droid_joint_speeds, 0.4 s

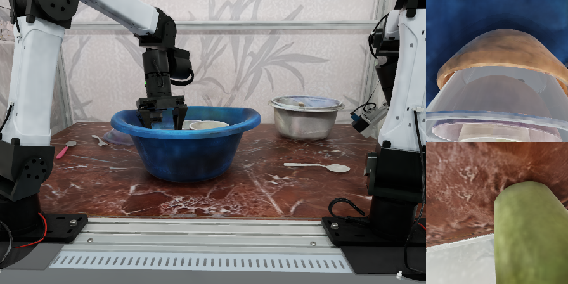R joints -21 92 64 -54 26 -97, 258 -483 93, -4 -44 -90, 96 -25 8, 29. L joints -33 107 85 -78 14 -56, 233 101 99, -27 -12 -95, 40 -92 0, 61. Camera -438 -30 303, 95 3 -31, 3 -100 0

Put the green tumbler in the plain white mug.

[0.00, 0.00, -0.01, 0.01, 0.00, 0.00, 0.68, 0.00, 0.00, 0.00, 0.00, 0.00, 0.00, 0.34]
